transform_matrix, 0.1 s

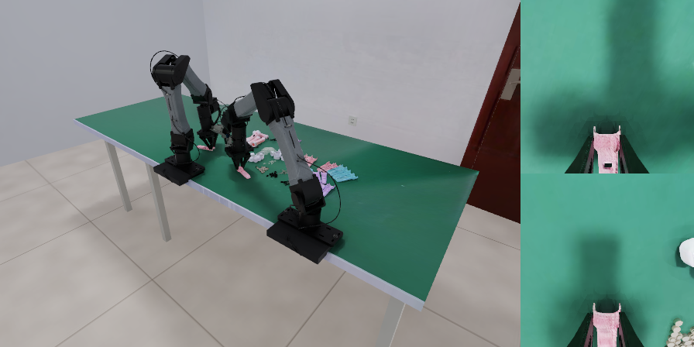R 136 116 20, 5 9 -99, 95 -31 2, 24. L 195 358 19, 2 -15 -99, -93 -36 3, 24. Camera -632 -665 618, 65 57 -50, 65 -76 -1
right matrix: 0.307 0.950 0.053 0.136 0.946 -0.311 0.087 0.116 0.099 0.024 -0.995 0.020; gripper: 0.024
left matrix: 0.360 -0.933 0.022 0.195 -0.922 -0.360 -0.146 0.358 0.144 0.032 -0.989 0.019; gripper: 0.024

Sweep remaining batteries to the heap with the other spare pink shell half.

right matrix: 0.308 0.951 0.010 0.112 0.946 -0.307 0.108 0.120 0.106 -0.024 -0.994 0.024; gripper: 0.013
left matrix: 0.351 -0.935 0.038 0.197 -0.921 -0.353 -0.166 0.353 0.169 0.023 -0.985 0.020; gripper: 0.014
